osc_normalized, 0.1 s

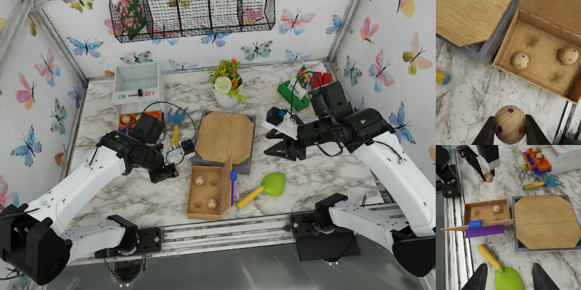R 168 -136 264, 22 73 -65, 95 -30 -1, 49. L 178 148 142, 13 -36 -92, -96 -27 -3, 33. Camera -170 22 860, 51 -3 -86, -9 -100 -3

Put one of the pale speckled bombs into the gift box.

[0.000, 0.000, 0.000, 0.000, 0.000, 0.000, -0.06, -0.092, -0.043, -0.036, 0.017, 0.020, -0.137, 0.39]
